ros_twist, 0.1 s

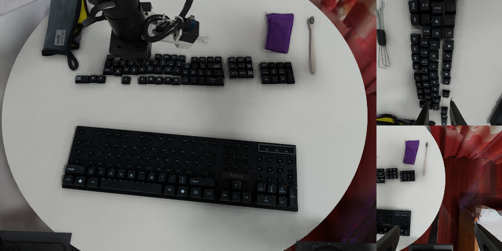R 280 -354 295, 45 2 -89, -1 -100 -3, 92. L 381 97 88, 12 -6 -99, -99 -1 -12, 24. Camera 26 -13 535, 42 3 -91, 3 -100 -2

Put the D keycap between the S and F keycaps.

right_twist: {linear: {x: 0.000, y: 0.000, z: 0.000}, angular: {x: 0.00, y: 0.00, z: 0.00}}
right_gripper: {position: 0.092}
left_twist: {linear: {x: -0.002, y: 0.109, z: -0.040}, angular: {x: 0.08, y: 0.11, z: 0.01}}
left_gripper: {position: 0.023}
